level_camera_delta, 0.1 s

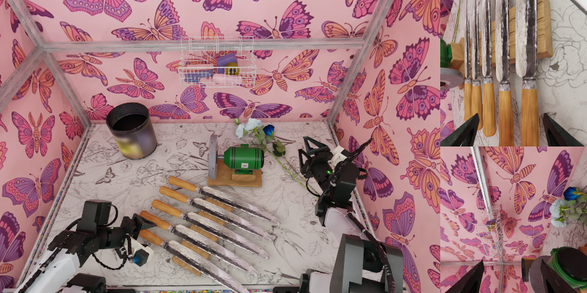R 265 631 515, -29 1 96, -1 100 -2, 62. L -225 785 284, 67 68 29, -37 65 -67, 73. Camera 882, -1 77 63, 100 1 0

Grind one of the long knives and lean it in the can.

R500498499501500500499 L502503491496502499499
